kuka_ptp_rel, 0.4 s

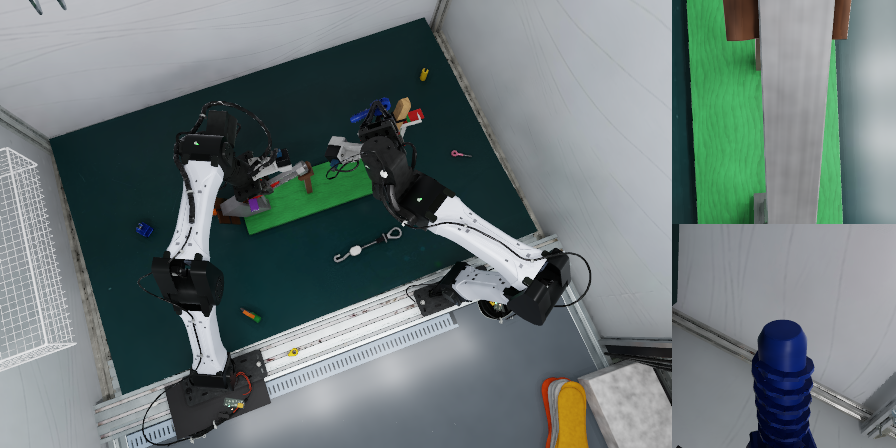R joints 31 73 65 -12 47 -98, 380 -215 329, 93 -30 -23, 32 31 89, 27. L joints -24 130 126 -83 26 67, 380 54 137, -13 -42 -90, -99 6 12, 28. Camera 9 12 1093, 23 -8 -97, -34 -94 0

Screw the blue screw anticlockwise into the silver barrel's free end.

R: PTP_REL {A1 5.29, A2 2.41, A3 -6.32, A4 7.67, A5 4.44, A6 -1.01}
R: GRIP(0.0)
L: GRIP(0.0)
